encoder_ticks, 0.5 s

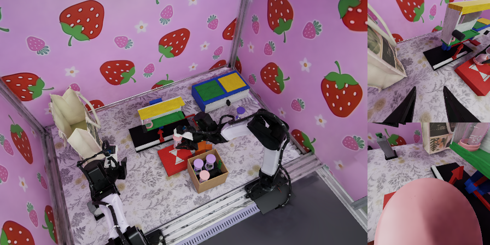R joints 29 102 46 18 -35 -24, 333 -15 79, 30 81 -50, 94 -35 0, 35. L joints 7 65 34 -5 32 21, 334 258 157, 75 -44 -50, -50 -86 1, 50. Camera -185 196 1096, 50 -24 -83, -43 -90 -1
2373,3206,2575,2252,1647,1779,35,2132,2787,2436,1989,2413,2287,50

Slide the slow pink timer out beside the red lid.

2372,3235,2541,2313,1649,1786,27,2132,2787,2436,1989,2413,2287,52
